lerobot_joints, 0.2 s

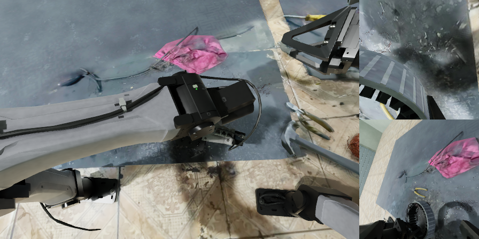R joints -5 69 69 -47 -52 12, 304 -197 284, 48 76 -44, 31 -62 -72, 92. L joints -65 106 86 -62 -7 38, 180 -19 96, 18 -6 -98, -96 22 -18, 17. Camera 52 1 539, 33 5 -94, 6 -100 -3
{"right_j1.pos": -5.1, "right_j2.pos": 69.4, "right_j3.pos": 69.3, "right_j4.pos": -47.0, "right_j5.pos": -52.5, "right_j6.pos": 12.1, "right_grip.pos": 100, "left_j1.pos": -65.0, "left_j2.pos": 105.5, "left_j3.pos": 85.9, "left_j4.pos": -62.5, "left_j5.pos": -6.9, "left_j6.pos": 38.3, "left_grip.pos": 18}

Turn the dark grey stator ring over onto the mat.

{"right_j1.pos": -5.2, "right_j2.pos": 70.7, "right_j3.pos": 68.1, "right_j4.pos": -54.0, "right_j5.pos": -52.8, "right_j6.pos": 12.7, "right_grip.pos": 100, "left_j1.pos": -65.1, "left_j2.pos": 108.8, "left_j3.pos": 79.6, "left_j4.pos": -60.4, "left_j5.pos": -10.9, "left_j6.pos": 34.3, "left_grip.pos": 0}
